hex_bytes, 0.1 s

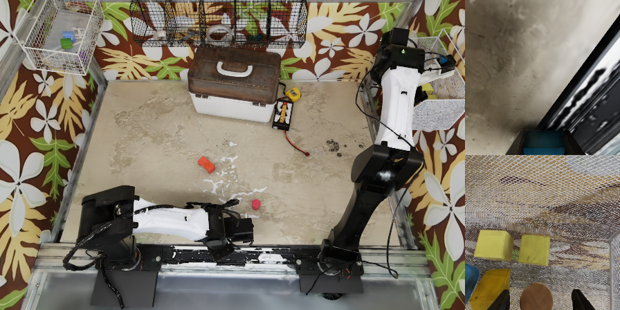R 500 616 514, 78 62 4, 7 -2 -100, 53. L -61 910 176, -1 100 -1, 46 0 -89, 28. Camera 925, -2 87 48, 100 2 0

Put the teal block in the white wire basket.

8297F27638418517F7707800800800800800800FFF
